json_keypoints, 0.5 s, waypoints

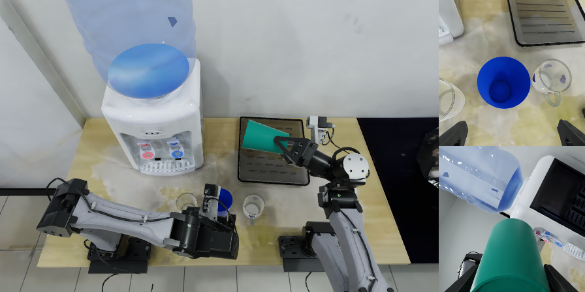R 203 -165 342, 47 87 16, 46 -9 -88, 64. L 69 -3 160, 64 -30 -71, -25 -95 17, 91. Camera -180 2 916, 54 -2 -84, -1 -100 1
{"right": {"points": [146.1, -268.5, 323.0, 183.6, -160.5, 378.6, 222.4, -168.5, 304.9]}, "left": {"points": [-7.8, 32.7, 245.1, 55.2, -55.7, 169.6, 82.6, 50.1, 150.3]}}

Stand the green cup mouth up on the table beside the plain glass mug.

{"right": {"points": [148.2, -265.4, 324.9, 193.8, -159.5, 364.7, 214.2, -162.9, 326.6]}, "left": {"points": [66.1, 137.1, 353.0, 68.4, 12.5, 308.3, 147.7, 79.2, 266.4]}}
